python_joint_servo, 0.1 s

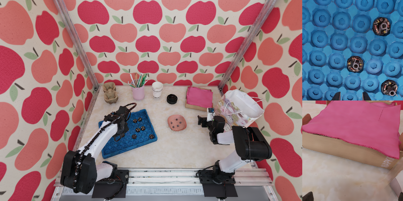R joints -4 93 19 48 -3 -5, 381 -326 59, 90 -2 -43, 0 -100 6, 93. L joints -16 72 50 -56 -12 -42, 240 275 100, 26 15 -95, 46 -89 -2, 24. Camera -128 80 875, 63 0 -78, 0 -100 0
right.servo_j([-0.072, 1.623, 0.339, 0.845, -0.047, -0.081])
right.gripper.move(0.093)
left.servo_j([-0.277, 1.255, 0.877, -0.983, -0.207, -0.737])
left.gripper.move(0.024)

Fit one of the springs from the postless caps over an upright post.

left.servo_j([-0.273, 1.325, 0.818, -0.857, -0.253, -0.847])
left.gripper.move(0.023)
